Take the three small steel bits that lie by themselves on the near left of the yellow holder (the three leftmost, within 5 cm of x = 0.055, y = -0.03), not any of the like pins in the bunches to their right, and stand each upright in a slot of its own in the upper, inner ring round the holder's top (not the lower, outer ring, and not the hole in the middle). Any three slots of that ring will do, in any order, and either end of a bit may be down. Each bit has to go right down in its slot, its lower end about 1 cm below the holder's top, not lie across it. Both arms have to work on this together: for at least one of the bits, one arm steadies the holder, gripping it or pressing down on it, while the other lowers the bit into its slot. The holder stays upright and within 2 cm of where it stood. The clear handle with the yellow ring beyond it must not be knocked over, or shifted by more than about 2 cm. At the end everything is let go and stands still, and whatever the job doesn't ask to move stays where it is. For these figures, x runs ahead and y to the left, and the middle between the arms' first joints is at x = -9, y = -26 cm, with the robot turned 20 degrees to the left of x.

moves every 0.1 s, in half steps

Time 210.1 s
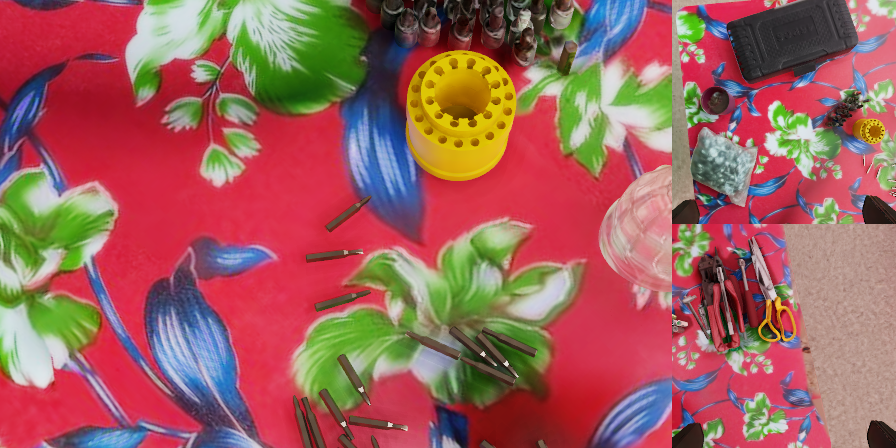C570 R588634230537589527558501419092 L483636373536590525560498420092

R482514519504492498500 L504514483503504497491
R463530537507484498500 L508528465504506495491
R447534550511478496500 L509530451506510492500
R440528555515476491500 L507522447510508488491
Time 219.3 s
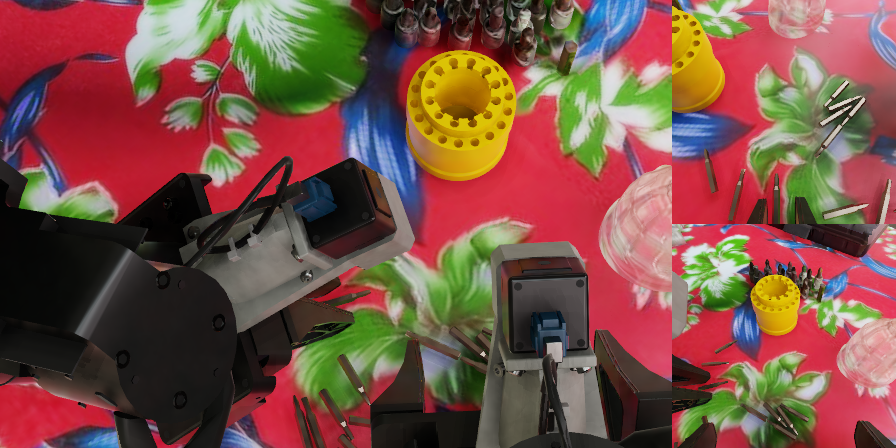C570 R518693307498552585600499503078 L500706316570568521529500404017

L492508504
L492508504503500503483
L492508504503500503483
L493508502
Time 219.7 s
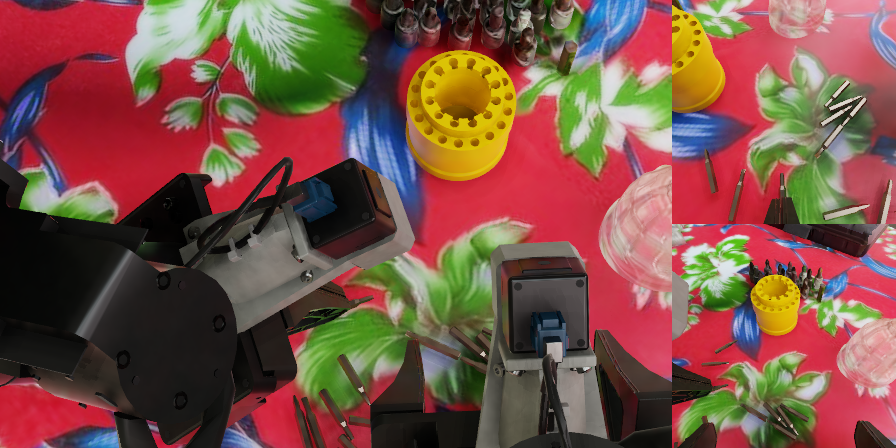C570 R518693307498552585600499503078 L500706316570568521529500404003

L493508502
L492508504
L501458498500502497498
L509410495498502493498
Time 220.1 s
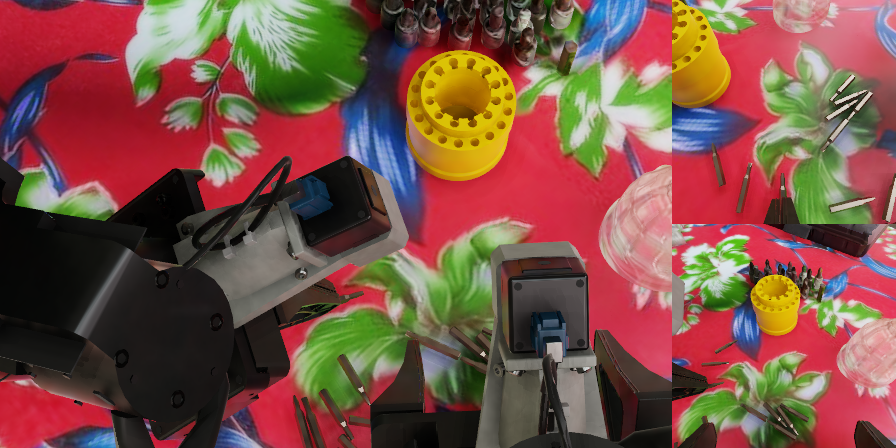C570 R518693307498552585600499503078 L499706316569569522529501404003

L519394492482492493498
L531394487468482492498
L523422490462474500498
L519436492456470503498
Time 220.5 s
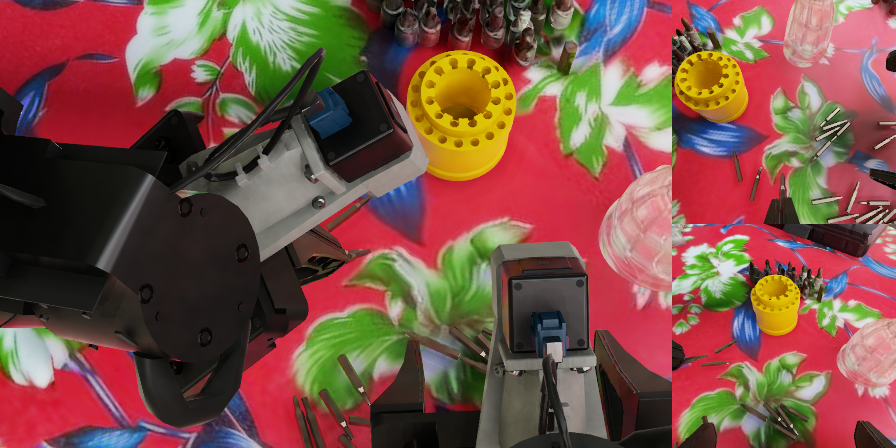C570 R518693307498552585600499503078 L499693317565573521536495407003

L521440494452468502498
L521444494452468502498
L519454495452470505498
L519460495451470507498
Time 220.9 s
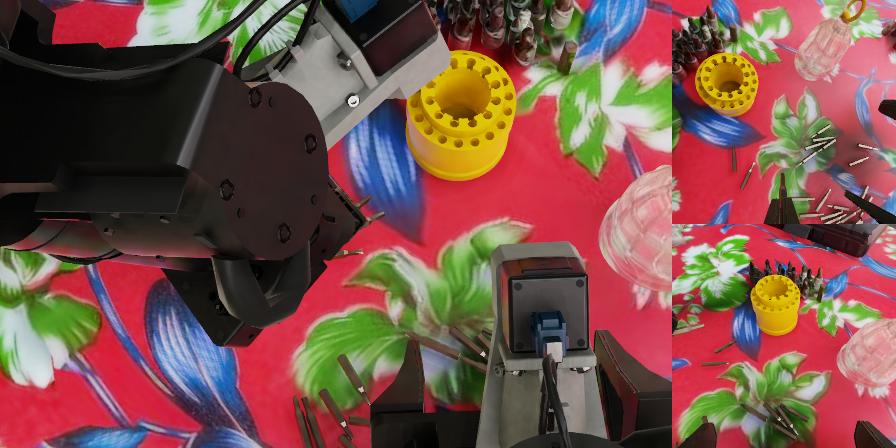C570 R518693307498552585600499503078 L501686319558580517553479418003

L521464496452472508498
L523468498452472508498
L523472498452472508498
L521474499452472508498
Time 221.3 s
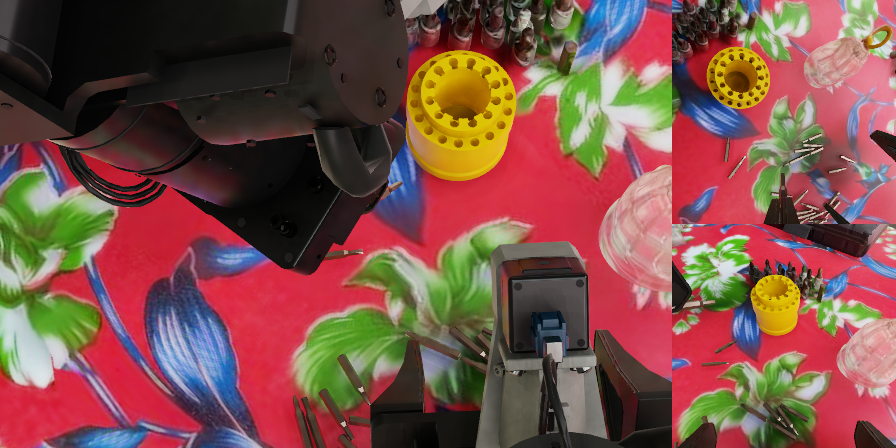C570 R518693307498552585600499503078 L504683321550586508568467435003

L521478499452472508498
L523482500452472508498
L523484500452472508498
L524484502454472509498
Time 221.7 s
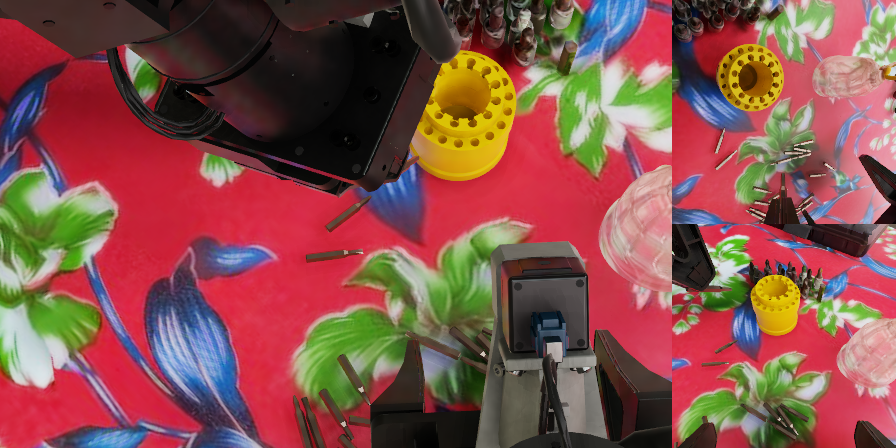C570 R518693307498552585600499503078 L506683324543590496582460459003

L526482500454472509498
L526482500455472508498
L524482502454472506498
L524482502452472508498
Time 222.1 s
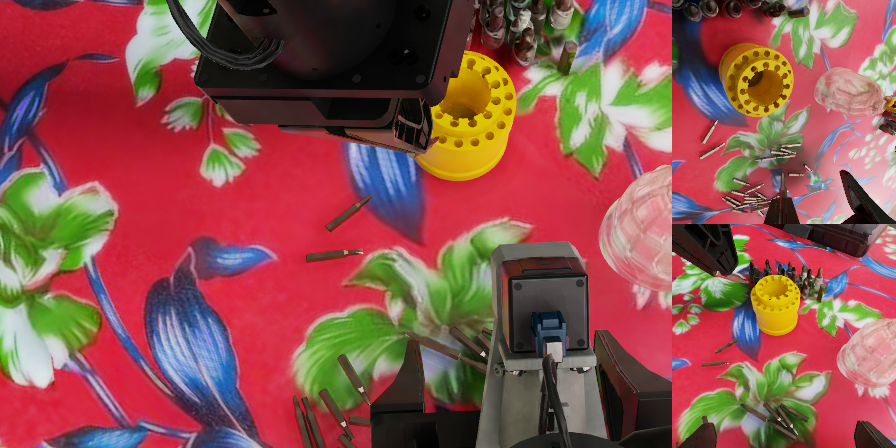C570 R518693307498552585600499503078 L509683327538591483589459482003

L524482502454472509498
L526482500454472509498
L526480500454472509498
L524480502454472509498
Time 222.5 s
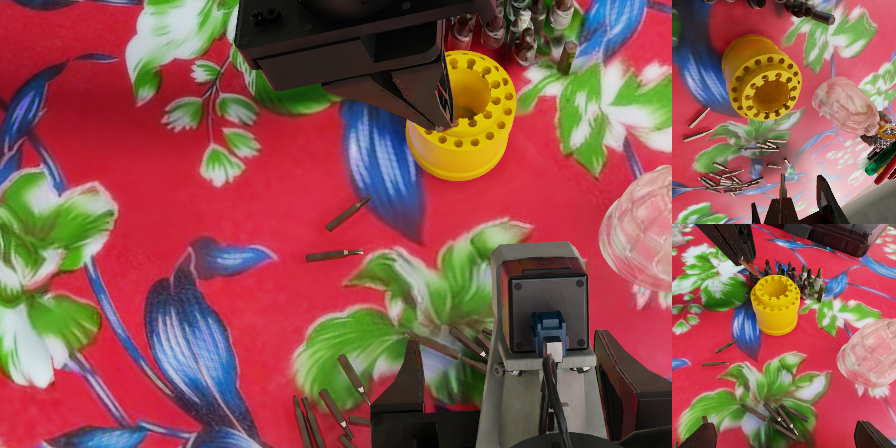C570 R518693307498552585600499503078 L511683329535589470593465505003

L523480500454470509498
L523480500454470509498
L521480499454470509498
L520480498454470509498
